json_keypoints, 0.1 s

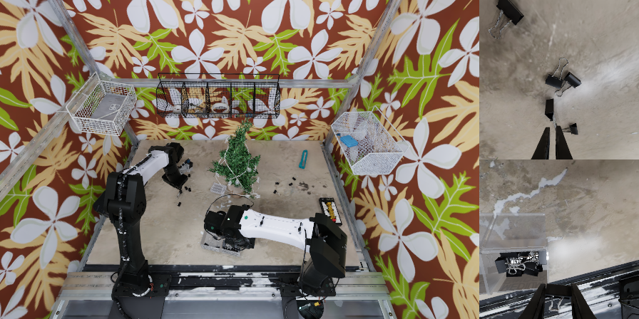R 134 -71 106, 16 -16 -97, -21 -97 13, 25. L 397 235 55, -1 -1 -100, -53 -85 1, 3. Camera -116 -51 891, 64 0 -77, 0 -100 0
{"right": {"points": [114.7, -51.2, 222.9, 139.0, -49.1, 103.3, 129.5, -92.8, 109.1]}, "left": {"points": [398.5, 235.9, 175.1, 391.1, 225.3, 55.3, 403.1, 244.4, 55.0]}}

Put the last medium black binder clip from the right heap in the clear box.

{"right": {"points": [118.7, -30.8, 219.9, 146.8, -39.1, 102.4, 140.2, -70.7, 107.6]}, "left": {"points": [399.4, 236.1, 177.3, 392.5, 226.5, 57.4, 404.0, 245.3, 57.3]}}
